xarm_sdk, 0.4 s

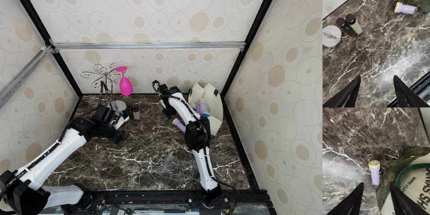R 450 -154 126, 22 -23 -95, 57 -76 32, 57. L 271 140 199, 37 -30 -88, -63 -77 0, 71. Camera -120 -59 878, 64 -2 -77, -1 -100 1
right.set_servo_cartesian([449.8, -153.6, 125.8, 161.3, -2.0, 37.7])
right.set_gripper_position(510)
left.set_servo_cartesian([270.6, 139.6, 198.9, -179.8, -28.7, -39.5])
left.set_gripper_position(633)

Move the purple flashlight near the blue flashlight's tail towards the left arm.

right.set_servo_cartesian([443.1, -150.3, 119.1, 161.3, 2.9, 39.6])
right.set_gripper_position(500)
left.set_servo_cartesian([270.5, 139.7, 198.9, -179.8, -28.7, -39.5])
left.set_gripper_position(626)
